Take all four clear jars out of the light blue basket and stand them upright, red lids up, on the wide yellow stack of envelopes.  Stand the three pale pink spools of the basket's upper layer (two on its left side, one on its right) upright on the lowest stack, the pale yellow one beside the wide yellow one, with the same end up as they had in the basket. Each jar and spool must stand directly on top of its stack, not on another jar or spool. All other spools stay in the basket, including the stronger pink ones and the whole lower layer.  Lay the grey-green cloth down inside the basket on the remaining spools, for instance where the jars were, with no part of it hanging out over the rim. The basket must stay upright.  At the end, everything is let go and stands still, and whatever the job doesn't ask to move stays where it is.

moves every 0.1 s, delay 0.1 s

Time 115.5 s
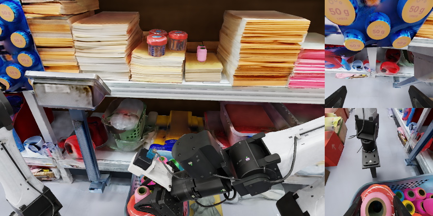C532 R485600319417554514517501598048 L361566393508555583600494494094

hold
hold
hold
R502503500500500498474
R503505501500500497474
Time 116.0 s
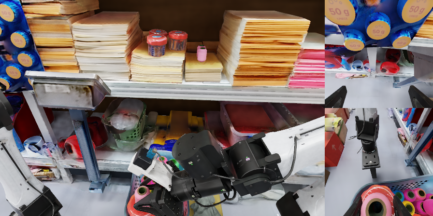C532 R484600319417554514517501598042 L361566393508555583600494494094

R506500502500501495486
R510496504500503493492
R516480513500509493492
R519465522500514493492
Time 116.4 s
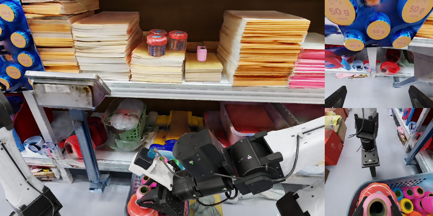C532 R486600319419557515518499598031 L361566393508555583600494494094

R524449534500522497490
R529445543500527498490
R536452551500531497490
R539459554499533496490
